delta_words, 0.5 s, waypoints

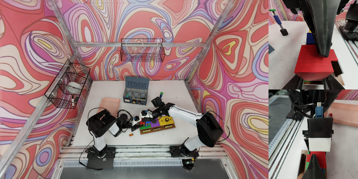R 69 764 312, -76 61 -22, -24 5 97, 0. L 57 831 320, 93 31 21, 22 1 -98, 37. Camera 886, 0 77 64, 100 0 0

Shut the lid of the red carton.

R right 4 down 6 away 2 tipaway 2 cw 2 tipright 1 L right 0 tipaway 0 close 16
